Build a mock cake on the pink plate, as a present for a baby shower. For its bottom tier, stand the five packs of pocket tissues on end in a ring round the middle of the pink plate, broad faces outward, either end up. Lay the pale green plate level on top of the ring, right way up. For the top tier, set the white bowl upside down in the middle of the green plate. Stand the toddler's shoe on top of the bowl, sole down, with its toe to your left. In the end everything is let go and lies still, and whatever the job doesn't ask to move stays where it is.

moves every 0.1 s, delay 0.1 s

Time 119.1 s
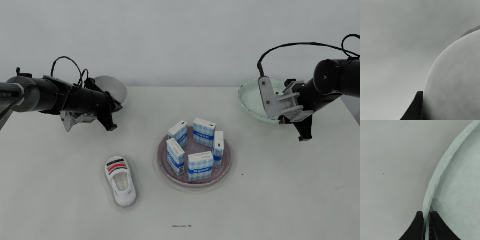C545 R564615365495591542489458590007 L458620381534570562457453577006

R474480478499492500494 L487499500510510526495
R474481478499492500494 L486498500510510527495
R474482477499492500494 L486496501510510527495
R474483477499492500494 L486495501511510527495
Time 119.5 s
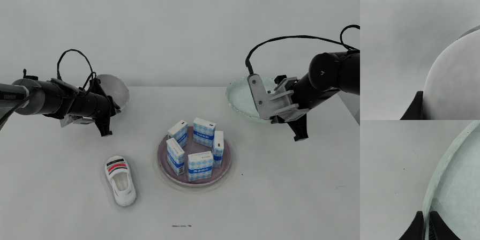C545 R555608359491591541481458589007 L457622380526573563480440577006

R473485476499492500494 L486494502511510527495
R473487476499491500494 L485493503511510527495
R473490476499491500494 L485491504512511528495
R473491476499491500494 L486489505512511528495
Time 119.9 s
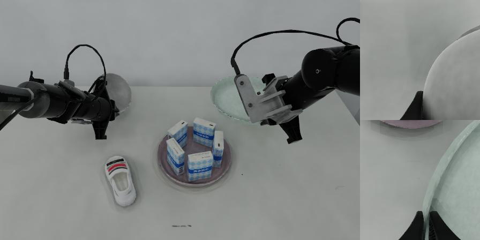C545 R546603352487591540472458586007 L456623379519573565505433574006

R472494475499491500494 L486487506513511528495
R471496475499491500494 L487486506513511528495
R471498475499491500494 L487484507514511528495
R471499475498491500494 L488482507514511529495
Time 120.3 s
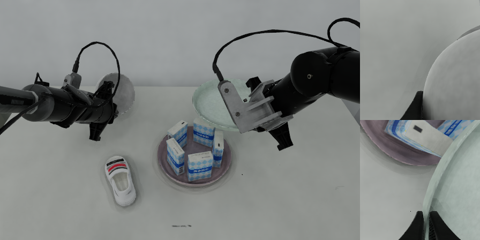C545 R536601345483591539463457583007 L455623378513572568530432567006

R473500476498492500494 L488480508515511529495
R476501478499493500494 L489480508515510527495
R484502484499496500494 L488481509513506521495
R488502487499497500494 L489481509513506519495
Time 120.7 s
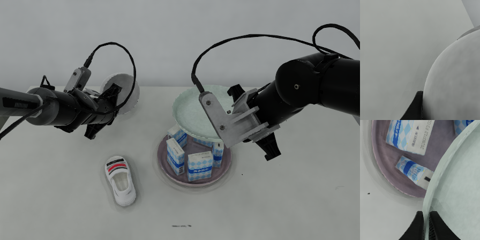C545 R527600338479591536455458579007 L455621377508569572553436556006

R490501490499497500494 L490480509512506518495
R491501491 L490479509512506518495
R492501491499498500494 L490479510512505517495
R494502492 L490480510512503514495
